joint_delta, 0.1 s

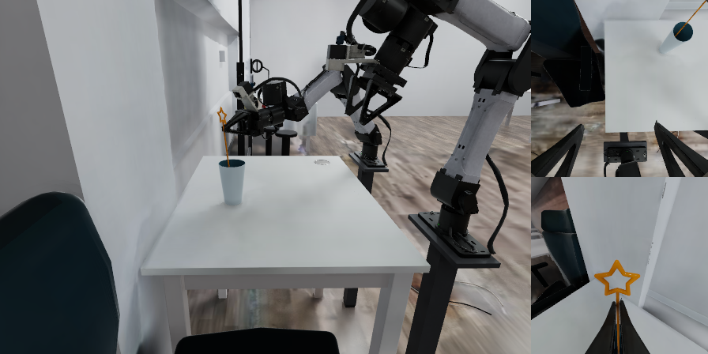R joints 35 131 102 23 -3 0, 553 96 228, 79 61 -10, 61 -79 0, 3. L joints 12 77 98 -85 7 11, 272 338 310, 46 -3 -89, -2 -100 2, 92. Camera 469 958 408, -3 -94 -35, -100 2 1

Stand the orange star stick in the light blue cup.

R499520488501499501497
